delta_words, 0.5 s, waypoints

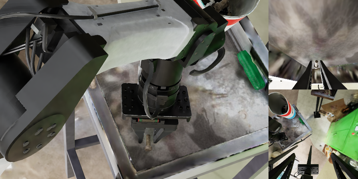R 351 390 195, 13 88 46, 97 -1 -25, 95. L 102 678 284, 0 96 -27, 100 0 1, 22. Camera 692, 10 87 48, 99 -12 0

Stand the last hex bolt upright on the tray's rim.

R right 0 L right 1 down 2 near 1 tipaway 0 close 22
